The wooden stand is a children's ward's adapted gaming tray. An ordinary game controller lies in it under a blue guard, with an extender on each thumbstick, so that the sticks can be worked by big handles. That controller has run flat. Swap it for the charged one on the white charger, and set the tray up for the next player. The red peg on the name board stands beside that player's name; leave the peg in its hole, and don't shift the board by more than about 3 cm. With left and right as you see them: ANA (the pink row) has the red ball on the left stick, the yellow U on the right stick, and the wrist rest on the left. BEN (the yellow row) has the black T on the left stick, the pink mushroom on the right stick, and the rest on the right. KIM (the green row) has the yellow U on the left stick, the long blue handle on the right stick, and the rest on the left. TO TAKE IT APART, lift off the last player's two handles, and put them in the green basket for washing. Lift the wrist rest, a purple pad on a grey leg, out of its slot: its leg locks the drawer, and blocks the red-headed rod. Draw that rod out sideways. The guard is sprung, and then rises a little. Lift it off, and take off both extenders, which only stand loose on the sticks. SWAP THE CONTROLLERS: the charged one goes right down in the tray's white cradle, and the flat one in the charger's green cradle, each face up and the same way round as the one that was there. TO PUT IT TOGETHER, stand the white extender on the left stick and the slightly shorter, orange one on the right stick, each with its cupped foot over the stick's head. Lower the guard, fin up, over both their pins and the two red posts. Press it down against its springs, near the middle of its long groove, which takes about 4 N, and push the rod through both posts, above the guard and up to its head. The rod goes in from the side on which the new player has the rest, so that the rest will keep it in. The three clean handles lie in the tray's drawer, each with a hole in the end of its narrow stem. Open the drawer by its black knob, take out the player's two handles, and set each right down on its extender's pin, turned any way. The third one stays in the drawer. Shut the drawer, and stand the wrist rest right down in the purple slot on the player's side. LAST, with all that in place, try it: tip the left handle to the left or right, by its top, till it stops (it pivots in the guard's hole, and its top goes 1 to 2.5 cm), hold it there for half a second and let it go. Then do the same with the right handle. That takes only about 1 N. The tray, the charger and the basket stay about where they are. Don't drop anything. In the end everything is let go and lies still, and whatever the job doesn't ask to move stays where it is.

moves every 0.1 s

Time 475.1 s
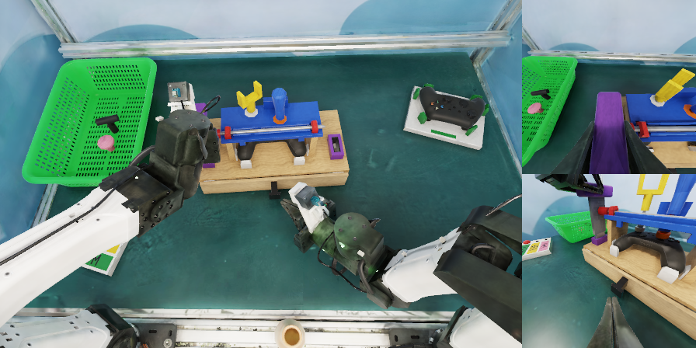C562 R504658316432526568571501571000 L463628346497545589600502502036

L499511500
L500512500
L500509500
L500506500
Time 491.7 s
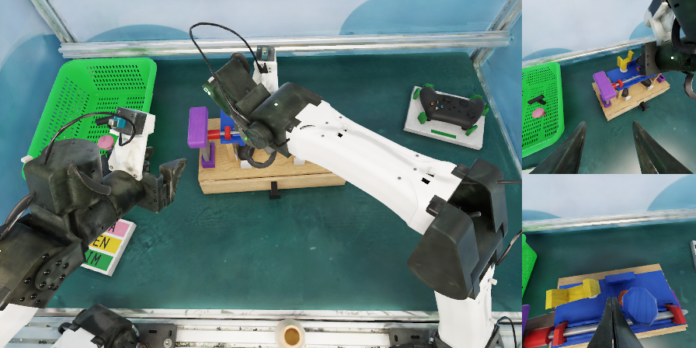C562 R498630357504565576600503492000 L456614320534550579592501460059

R532484508504505497500
R533486507504504497500
R532486507503504497500
R529485506503504498500
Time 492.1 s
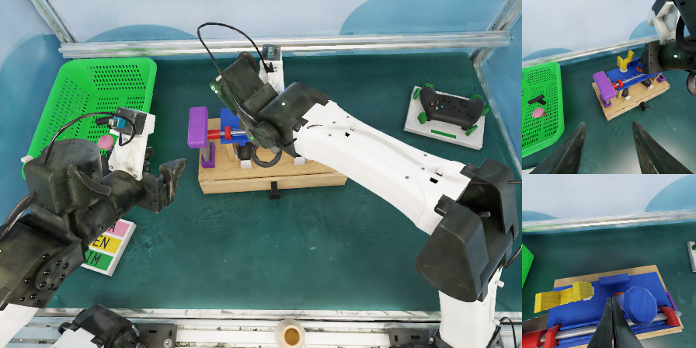C562 R500630358505565576600503491000 L456614320534550579592501460059

R526484506503504498500
R526485506503504498500
R526485505503504498500
R526485505503504498500
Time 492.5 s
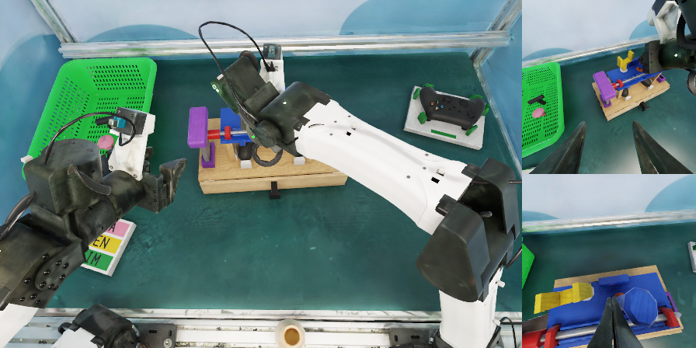C562 R500630358504565576600503492000 L456614320534550579592501460059

R526485505503505498500
R526485505503505498500
R526485505503505498500
R526485505503505498500
R526485506503505498500
R526485506503505498500
R523486505503504498500
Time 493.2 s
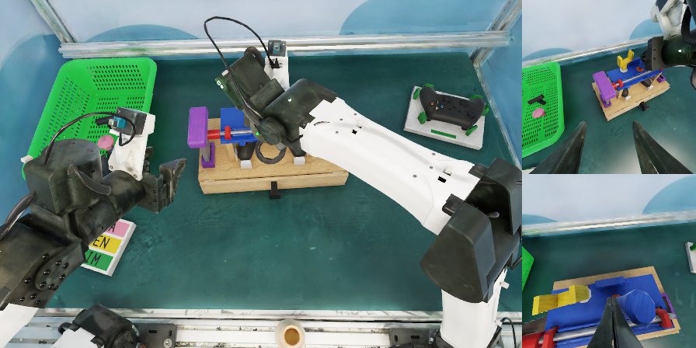C562 R502628359505564576599504490000 L456614320534550579592501460059

R519490503503503497500
R517492502502503497500
R517493502502503497500
R516493502502503497500
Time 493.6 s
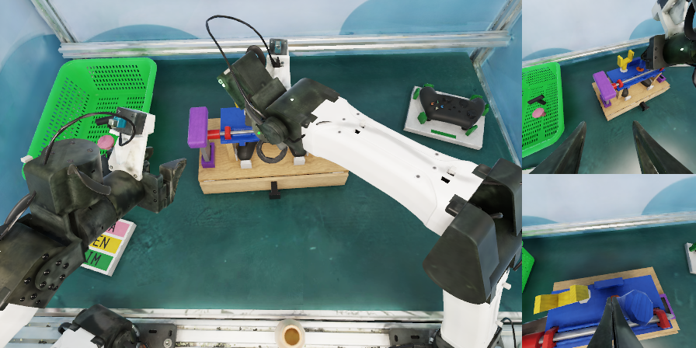C562 R502628359505564577599504491000 L456614320534550579592501460059

R517493502502503497500
R517493502502503497500
R517493502502503497500
R517493502502503497500
R517493502502503497500
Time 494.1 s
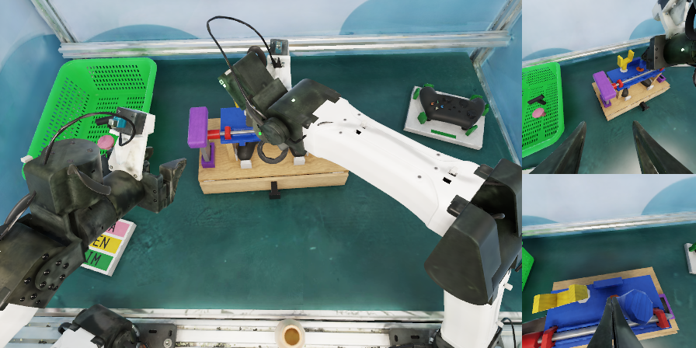C562 R503628359505564577600504491000 L456614320534550579592501460059

R515493503502503497500
R514493503502504497500
R514493503502504497500
R514493503502504497500
R514493503502504497500
R514493503502504497500
R514493503502504497500
R513493503502504498500
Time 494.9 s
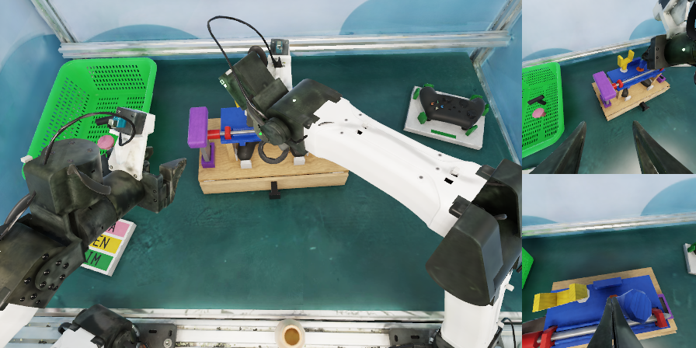C562 R503628359505564577600503491000 L456614320534550579592501460059

R513494503502503498500
R512494502501503498500
R511495502501503498500
R511497502501503498500
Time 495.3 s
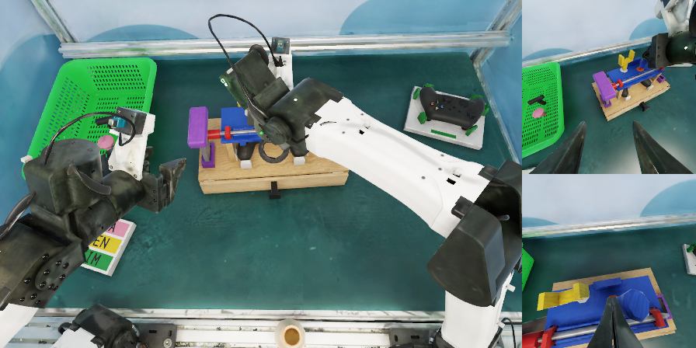C562 R503627359505563577599504491000 L456614320534550579592501460059

R511497502501503498500
R505496500501502498500
R498496498501502498500
R493496497501502498500
R489495496501502497500
R484500496500502497500
R479509495498501497500
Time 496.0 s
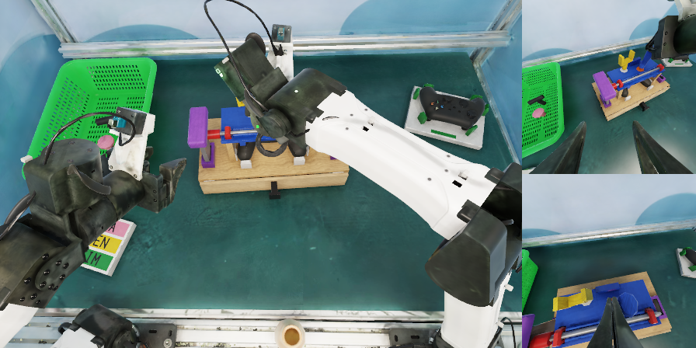C562 R503620359508560580599504487000 L456614320534550579592501460059

R477516490496499497500
R479517486495499497500
R483508477496498497500
R486499471497498498500
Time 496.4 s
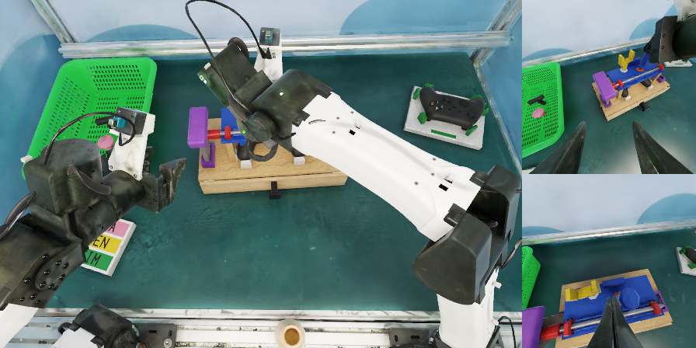C562 R499620356509560579599502487000 L456614320534550579592501460059

R497498464497494498540
R509494460499491499540
R513492468500491501540
R513489474502488503531
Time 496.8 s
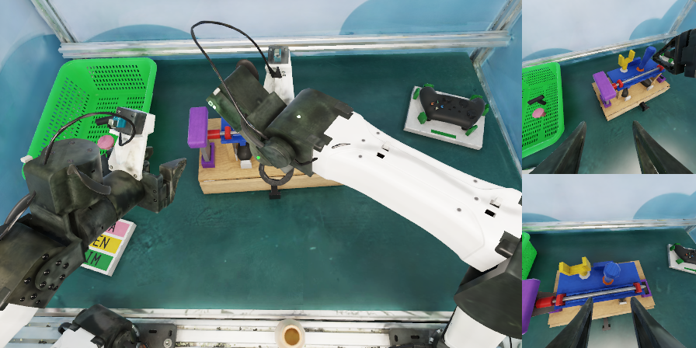C562 R505617344507561579600499492055 L456614320534550579592501460059

R511494477502485504523
R514506474500482502508
R513504473500479503500
R513500474501478504500
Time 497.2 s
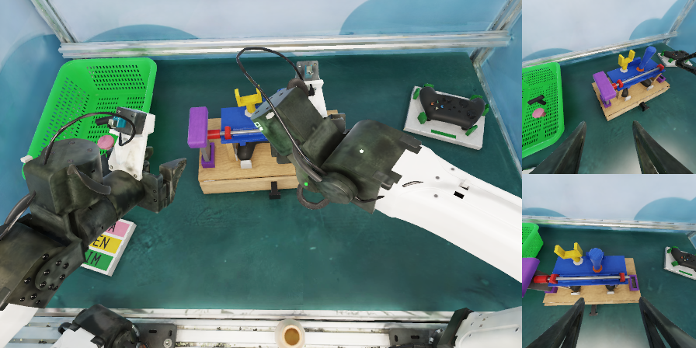C562 R515617335497560580600498505071 L456614320534550579592501460059

R511498475501478504500
R508499475501478503500
R503501478501479503500
R500505481500481502500
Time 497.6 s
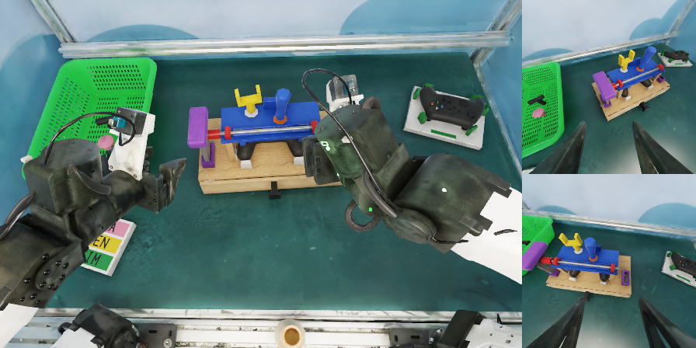C562 R524615326484558580598499520071 L456614320534550579592501460059

R497505484499483502500
R494505487499485502500
R492506489499486502500
R491506491499488502500
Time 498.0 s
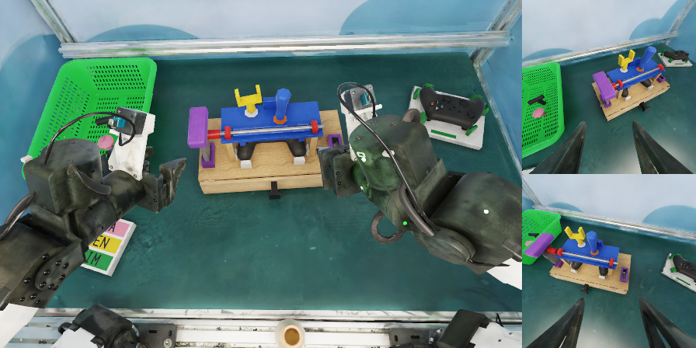C562 R528614322478557579596499528071 L456614320534550579592501460059

R490506492499489502500
R490505493499489502500
R491505493499490502500
R491504493499490502500
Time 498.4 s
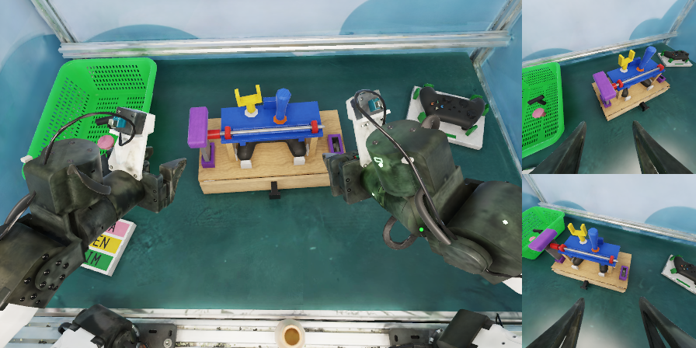C562 R530614320474557578595499532071 L456614320534550579592501460059

R490505494499491502500
R488506496498492502500
R487507498498493502500
R486507499497493502500
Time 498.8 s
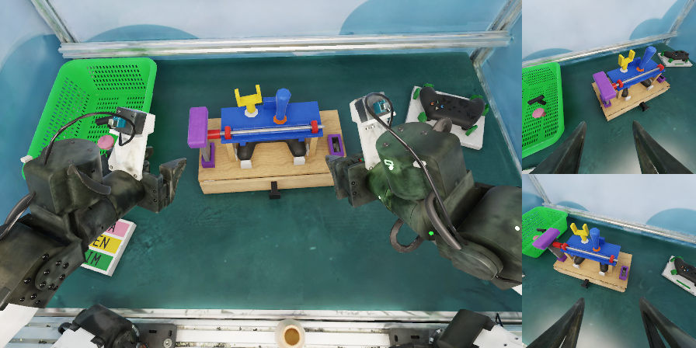C562 R531614319472556578594499535071 L456614320534550579592501460059

R486507499498494502500
R486507499498494502500
R486507499498494502500
R486507499498494502500
R486507499498494502500
R486507499498494502500
R486507499498495502500
R486506499498495502500
R486506499498495502500
R486506499498495502500
R486506499498495502500
R486506499498495502500
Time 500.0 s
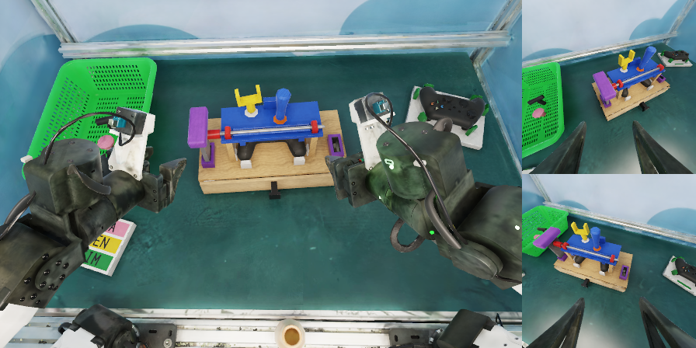C562 R530614319471557577593499536071 L456614320534550579592501460059

R488506500498495502500
R490506500498496502500
R493504500
R495502500
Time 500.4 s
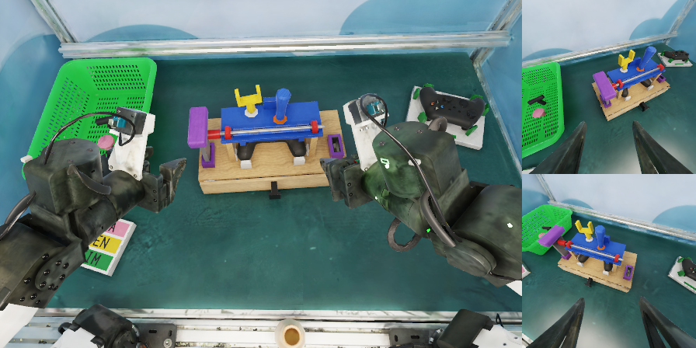C562 R528615319468558575592501538071 L456614320534550579592501460059

R496501500
R497501500
R497502501
R497502501
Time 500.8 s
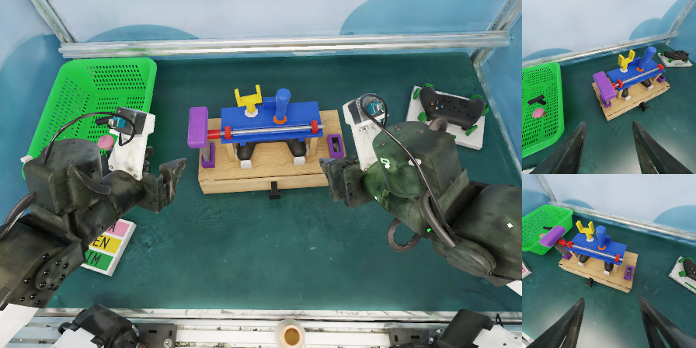C562 R528615319468558575592501539071 L456614320534550579592501460059

R497502501
R497502500
R497502500
R497502500
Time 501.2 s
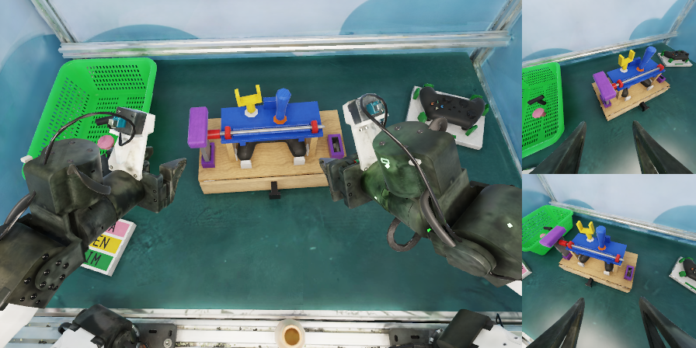C562 R528615319468557575592501539071 L456614320534550579592501460059

R498502501
R498502501
R498502500
R498502500
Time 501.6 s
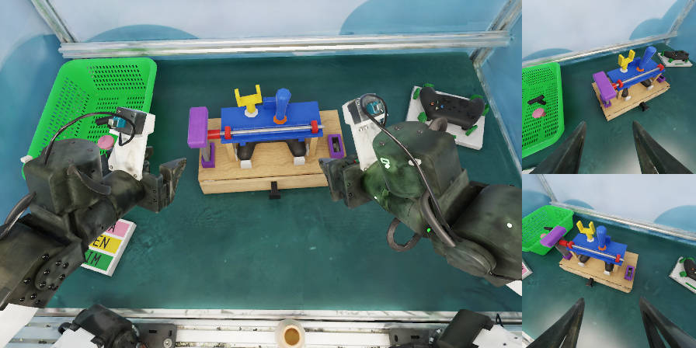C562 R528615319467557575592501539071 L456614320534550579592501460059

R498502500
R498502501
R498501501
R498501500
done
